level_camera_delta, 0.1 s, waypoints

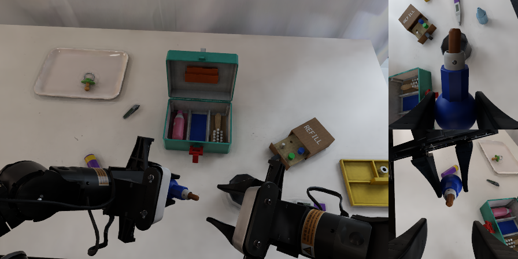R 45 438 116, -73 56 39, 34 -20 92, 45. L -42 483 158, 66 71 24, -18 46 -87, 37. Camera 693, 0 87 50, 100 -1 0

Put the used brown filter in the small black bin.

R497487499501500503501 L500500500500500500463
